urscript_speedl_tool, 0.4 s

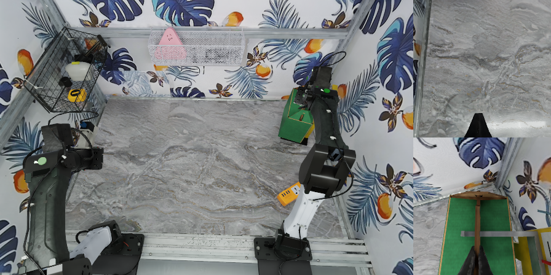R 406 661 645, 25 69 67, 94 0 -35, 5. L -375 650 365, 2 83 56, 100 0 -3, 0. Camera 903, -1 83 56, 100 1 0

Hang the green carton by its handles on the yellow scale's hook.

speedl(in_tool([-0.025, 0.000, 0.024, 0.00, 0.00, 0.00]), a=5) # right
rq_move(255) # right
speedl(in_tool([0.000, 0.000, 0.000, 0.00, 0.00, 0.00]), a=5) # left
rq_move(255) # left
